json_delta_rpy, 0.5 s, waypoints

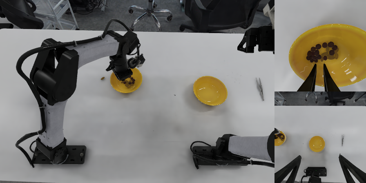R 276 -356 322, 47 1 -88, 0 -100 -1, 92. L 344 80 43, 5 0 -100, -86 -51 -4, 15. Camera -81 2 715, 46 1 -89, 1 -100 -1

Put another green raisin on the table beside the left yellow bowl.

{"right": {"position": {"x": 0.1, "y": 0.0, "z": 0.2}, "rotation": {"roll": 0.0, "pitch": -0.1, "yaw": 0.0}}, "left": {"position": {"x": -9.3, "y": 6.8, "z": -24.7}, "rotation": {"roll": 1.7, "pitch": 3.1, "yaw": 0.1}, "grip": 0.15}}
